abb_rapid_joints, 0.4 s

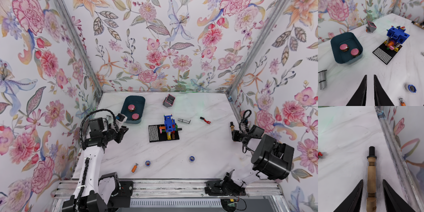R joints -36 92 32 12 -19 -19, 325 -471 40, 71 -11 -70, -16 -99 -1, 42. L joints 13 55 40 -33 41 36, 271 256 188, 65 -51 -57, -62 -78 0, 16. Camera -124 71 882, 63 -1 -77, 0 -100 1
T_ROB_R: MoveAbsJ [-36.2,92.0,32.4,12.0,-19.3,-19.4], vmax, fine, tool0;
T_ROB_R: g_MoveTo 41.6;
T_ROB_L: MoveAbsJ [13.3,54.7,40.1,-33.3,40.5,36.2], vmax, fine, tool0;
T_ROB_L: g_MoveTo 15.9;

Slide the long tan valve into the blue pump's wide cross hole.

T_ROB_R: MoveAbsJ [-34.2,98.4,34.5,17.4,-18.2,-17.5], vmax, fine, tool0;
T_ROB_R: g_MoveTo 42.3;
T_ROB_L: MoveAbsJ [13.3,54.7,40.1,-33.4,40.5,36.2], vmax, fine, tool0;
T_ROB_L: g_MoveTo 15.1;
